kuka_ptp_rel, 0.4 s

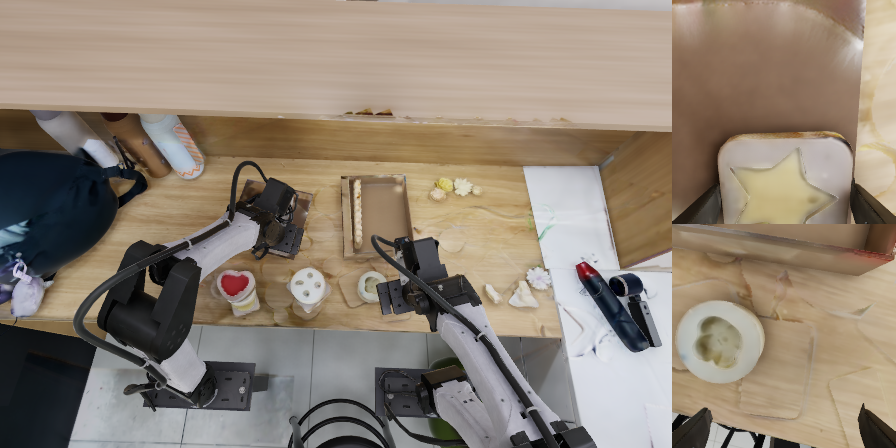R joints 16 65 38 -47 0 1, 209 -185 74, 26 7 -96, 26 -97 0, 92. L joints -22 106 62 -31 -2 -9, 348 110 20, 26 -6 -96, -22 -98 0, 80. Camera 20 -33 852, 41 1 -91, 3 -100 1

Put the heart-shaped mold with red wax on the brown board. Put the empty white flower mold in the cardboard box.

R: PTP_REL {A1 12.02, A2 10.19, A3 5.98, A4 3.50, A5 3.33, A6 11.28}
L: PTP_REL {A1 -0.02, A2 -0.23, A3 1.25, A4 -1.71, A5 -0.36, A6 0.03}
L: GRIP(91.8)
